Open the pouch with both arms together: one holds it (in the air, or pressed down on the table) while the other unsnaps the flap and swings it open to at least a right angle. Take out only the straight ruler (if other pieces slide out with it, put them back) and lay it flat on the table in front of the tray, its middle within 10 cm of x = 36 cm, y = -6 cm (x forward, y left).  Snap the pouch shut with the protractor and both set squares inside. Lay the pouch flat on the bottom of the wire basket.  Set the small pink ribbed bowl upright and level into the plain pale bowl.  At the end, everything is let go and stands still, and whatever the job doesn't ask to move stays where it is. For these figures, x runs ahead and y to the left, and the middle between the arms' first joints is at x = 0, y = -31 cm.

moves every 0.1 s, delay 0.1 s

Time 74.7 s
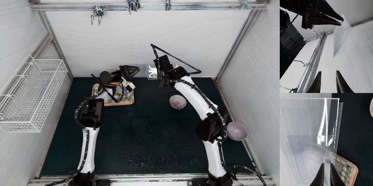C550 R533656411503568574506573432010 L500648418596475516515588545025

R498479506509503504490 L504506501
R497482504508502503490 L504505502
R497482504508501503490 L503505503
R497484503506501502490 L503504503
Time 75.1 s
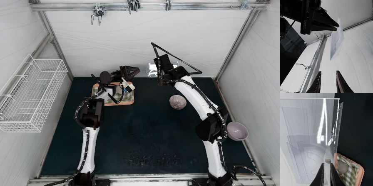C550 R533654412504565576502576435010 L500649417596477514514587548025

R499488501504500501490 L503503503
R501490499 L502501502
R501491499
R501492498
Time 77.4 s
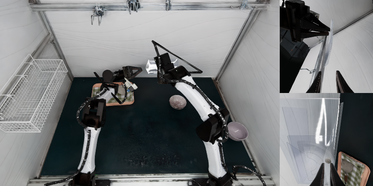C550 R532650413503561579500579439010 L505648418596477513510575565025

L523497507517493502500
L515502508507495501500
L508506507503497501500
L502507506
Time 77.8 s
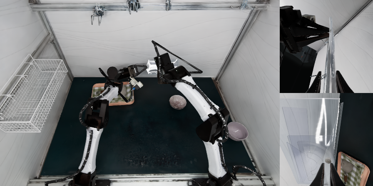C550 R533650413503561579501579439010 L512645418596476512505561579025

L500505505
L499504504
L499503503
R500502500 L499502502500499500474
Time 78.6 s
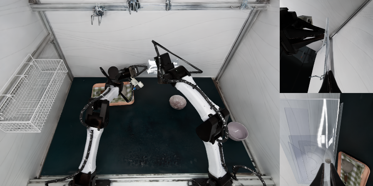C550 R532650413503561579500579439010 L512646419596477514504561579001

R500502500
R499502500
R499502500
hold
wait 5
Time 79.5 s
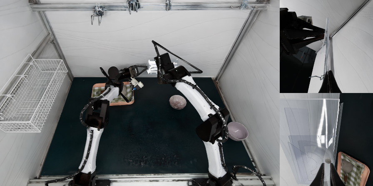C550 R533651413503561579501579439010 L512646419596477514503561579001

hold
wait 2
R500501500501500500490 L500500501499500499499
R500503501502500500490 L500502502497500499499
R501503500505499500490 L501503502494499500499
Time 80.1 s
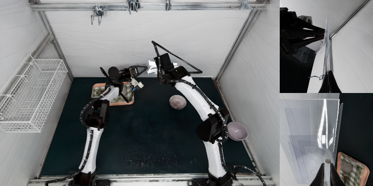C550 R532652413503561579501579439010 L512647420596477514503562578001

R503501497507498500490 L502502500493499499499
R504497494510497501490 L503499497491498499499
R505489493512495500490 L504491496491496498499
R505483491515493501490 L503486494488494498499
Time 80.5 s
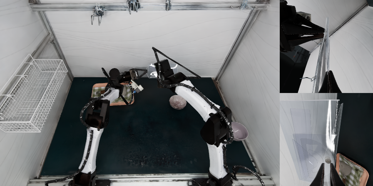C550 R533659412503559581500581441010 L513655420597481517501571571001

R505480492517492501490 L502484495486493497499
R505482491518491501490 L502488495481492497499
R505484492518491501490 L501491497478492496499
R503484494518492502490 L500493500474493496499
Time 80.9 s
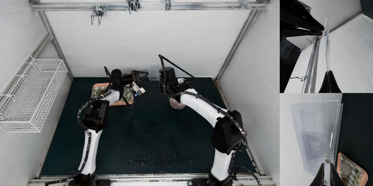C550 R535660409498549587502587451010 L514658418596486526497583556001

R501482495519494502490 L499493503473495495499
R500481496519495502490 L499493504472496495499
R499481495519496502490 L499494503471497495499
R499480495519497501490 L499494502470498494499
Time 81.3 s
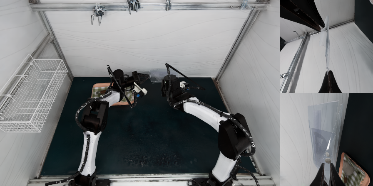C550 R537662407493537593501593463010 L515662418595495532496596529001

R498478494520497501490 L498493501470498494499
R497478494519498500490 L498492500471499493499
R497477494519499500490 L499492499472500494499
R497476495517499500490 L499488499478500494499
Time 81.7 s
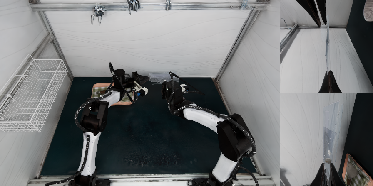C550 R537664406492524597500597476010 L516666418594503534498600498001

R497475495515499500490 L499486499484500495499
R497475497512499500490 L499482500491500496499
R497475498510499500490 L499481501496500496499
R497476498509499500514 L499480501499500497499
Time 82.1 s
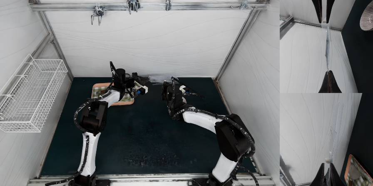C550 R537664405492517598500598482011 L516668417594507534500598480001

R497478498508499500510 L499481501501500497499
R497478498508499500508 L499481501501500497499
R500484499505500501500 L501477498504503496499
R504491500 L502476496504504496499
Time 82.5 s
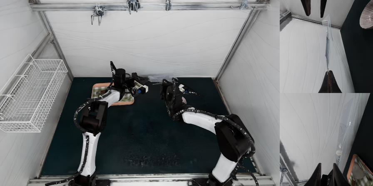C550 R535659405490511599501599489021 L515669419592509537500597476001

R504497500 L502477496505504497499
R504502497 L501482495504504497499
R503504494 L501486495504503498499
R503506488497500499500 L501490496503502499499
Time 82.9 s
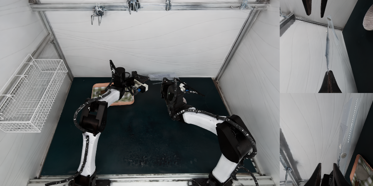C550 R536656404491508599500600491021 L515666419593507535502597477001

R503508485495500499500 L501492498
R501515486490500499505 L500494499
R500523489486500498505 L500497500
R500528493484500498506
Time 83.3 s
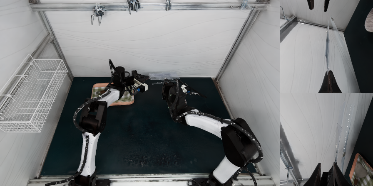C550 R537655400491510599500599490023 L515664418594505534502598479001

R500528496485500498500
R499520498489500499500
R498510499493500501500
R497505500496500501500
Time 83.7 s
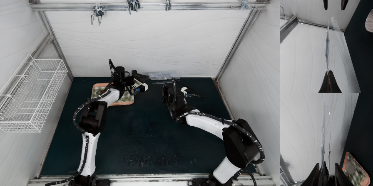C550 R538662399492521597503598479027 L515663418594505534502598479001

R497503500497500502500
R497502500497500502500
R497501500497500502500
R497502500
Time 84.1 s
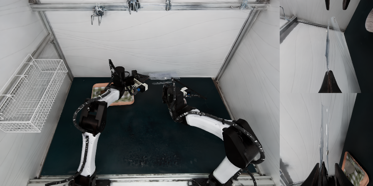C550 R538662399492523597502597477027 L515663418594505534502598480001

R498502500
R499503500
R499502500
hold
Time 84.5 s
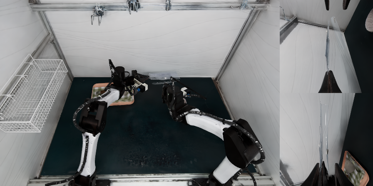C550 R537663399492525597501597475027 L515663418594505534502598480001

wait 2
R501503508502502498500
R502505515503505496500
R504508521503505496500
R507511524502504496500
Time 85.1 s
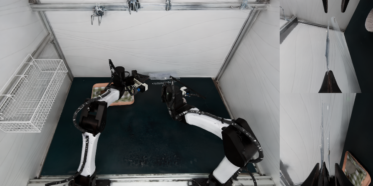C550 R536663400493524597501597476027 L515663418594505534502598480001

R507509517501503497500
R508504512502503498500
R506501507
R504502505
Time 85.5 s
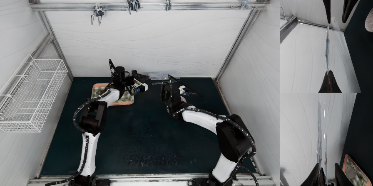C550 R537665404495524597502597476027 L515663418594505534502598480001

R504503505
R504503505
R505504504500501498472
R505502503500501499472
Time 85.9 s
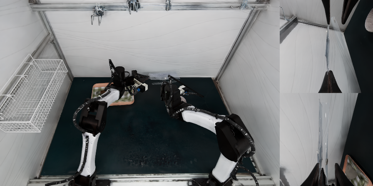C550 R537665405495523597503597477019 L515663418594505534502598480001

R503500502500501499489
R502501501
R502501501
R502501501
R502501501
R502501501
R502501500
R502501500
R502501500
R502501500
R502501500
R502501500
R502501500
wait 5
R501500499496497501499 L499500497500497501499
R502500498493494502499 L498498495500494503499
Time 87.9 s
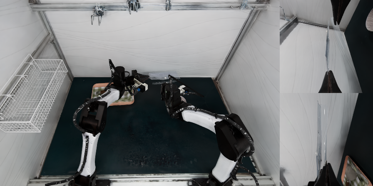C550 R537665405495523597503597477002 L515663418594505534502598481001

R501499498486494502499 L498496495506494503499
R502495497482496501499 L497491496513496504499
R503494495477499499499 L499487497520498504499
R504495493475500499499 L501488496524499504499
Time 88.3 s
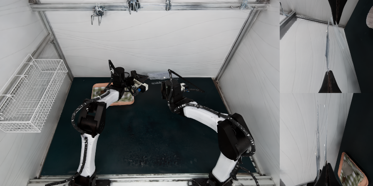C550 R537664407490534594505594467001 L514663418591506540502598482001

R505499493473501499499 L501491495526500504499
R504504493472501500499 L501496495526500505499
R504507494475503501499 L501498495528500505499
R504506494479504502499 L502496494530501506499
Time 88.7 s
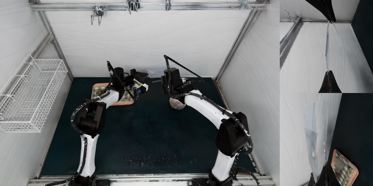C550 R536661407490555583511583446002 L513658418590499543500600502001

R503505494488505503499 L502494494534502506499
R503505496495505504499 L501493494538502506499
R500505500507508505499 L500493497542505505499
R497504503516510506499 L499491499545507504499
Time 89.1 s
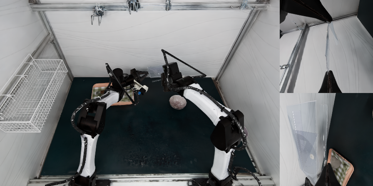C550 R536660407492562578513578439002 L513655418590491542496596529001

R494498507527513506499 L497485501548510502499
R490486510536513506499 L492473502552511500499
R488468502541511506499 L488456489555509500499
R486456492542507506499 L485446475555506500499
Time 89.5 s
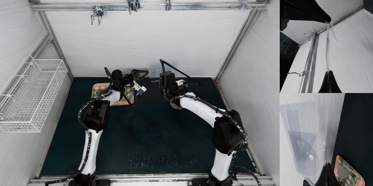C550 R536664410500542591507591459002 L514655421594481528499580560001

R485447485542504505499 L484439464554503499499
R487441482543502505499 L485436461555503498499
R489445483539501505499 L487443463549502498499
R491452485534500505499 L488453466544502498499
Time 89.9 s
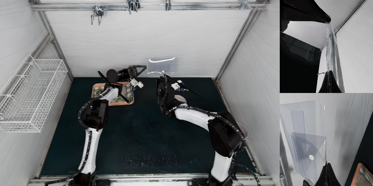C550 R532652408505502600507600497002 L510640415595470512503547588001

R492471489523499505499 L490473476531501499499
R496484492515499505499 L494487483522501500499
R499495495507498505499 L498499489514500500499
R500501497504498506499 L499505493509500501499
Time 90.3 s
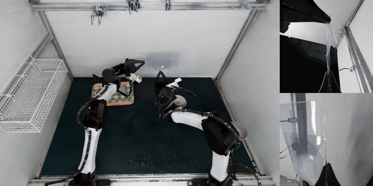C550 R529642405505479598509597521002 L507628409594466503505522597001

R500503498502498506499 L500507496507500501499
R500503499501498506499 L500508497506500501499
R501503499501497506499 L500508497506500501499
R501503499501498506499 L500507497506500501499
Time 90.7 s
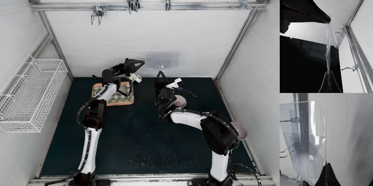C550 R529641405506477597509597523001 L507628408594466502505520598001

R500503499500498505499 L500507498504500501499
R500502500500498504499 L500507499
R500501501500498504499 L500507500
R501501501500499504499 L500506500
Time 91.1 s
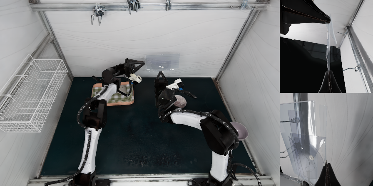C550 R529642404505476597507597523001 L507628407594467501505516599001

R501500501500499504499 L500506501
R500500501500499503499 L500505501
R500500501500499503499 L500505501
L500505501
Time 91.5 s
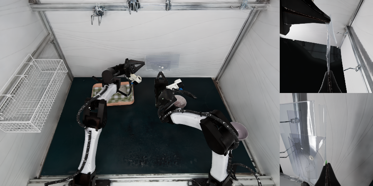C550 R529642404505477597506597523001 L507629407594467501505515599001

R499502499502502503499 L501502502502502503499
R498504497503505504499 L502500503503503506499
R499503497507505504499 L502500502504503505499
R498501498509504502499 L500499502502502504499
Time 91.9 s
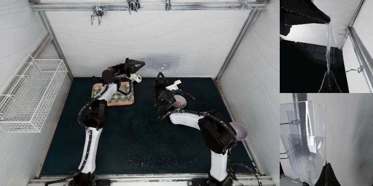C550 R529643404508475596504597525001 L508629407595470497506511599001

R498498499510502500499 L499498502501500501499
R499496499511502498499 L499497502
R499493499508501497499 L498495503
R499492500506501497499 L498495503500499498499
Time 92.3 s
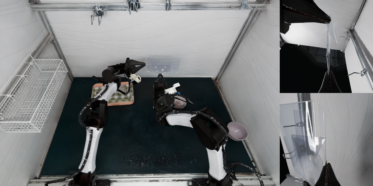C550 R529645404510466594501594534001 L508630406596473495508509599001

R499491500501501497499 L498494503
R499492501498501497499 L498494504
R499493501494501497499 L498496505
R498493501492501497499 L498496505
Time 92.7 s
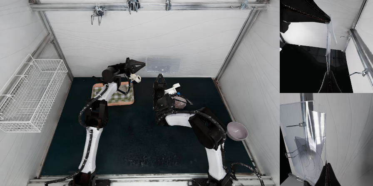C550 R529645404510464593501593536001 L508630406596473494508507599001

R498493500490501497499 L498495504
R498493499489501498499 L498496503
R498494499490501498499 L498497502
R498495498492501498499 L498497501
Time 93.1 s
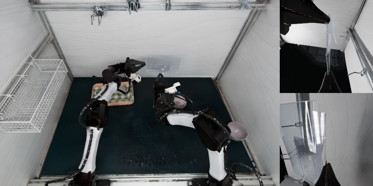C550 R529645404510471595502596529001 L508629407596473495508509599001

R498495499494501498499 L498497500
R498495498496501498499 L498498500
R498495498497501498499 L498498500
R499495498497501498499 L499498500
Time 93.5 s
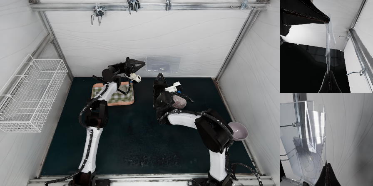C550 R529644404510474596502597526001 L508629407596472495508510599001

R499496498497501498499 L499498499
R499496499 L499498499
R499497499 L499498499
R499498499
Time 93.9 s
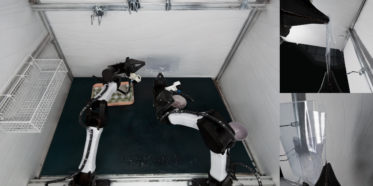C550 R529644404510477597503597523001 L508629407596472496508511599001

hold
hold
hold
hold
